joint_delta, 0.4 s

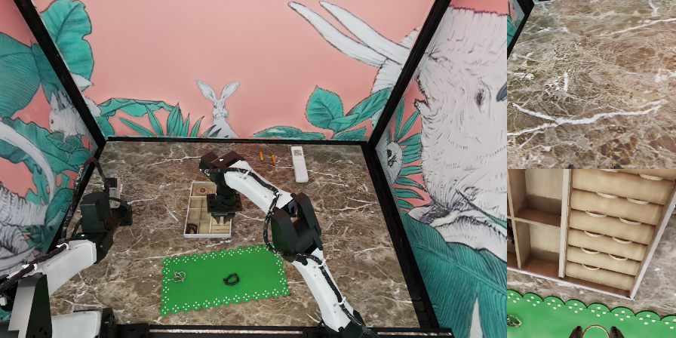R joints 42 137 127 -80 -12 32, 323 33 86, -15 16 -98, 15 -97 -18, 18. L joints 1 73 27 13 -6 4, 358 351 118, 82 17 -55, 13 -99 -12, 24. Camera -111 -60 884, 63 -1 -78, 1 -100 2

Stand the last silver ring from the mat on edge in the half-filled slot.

R478603643418474520495 L500500500500500500499
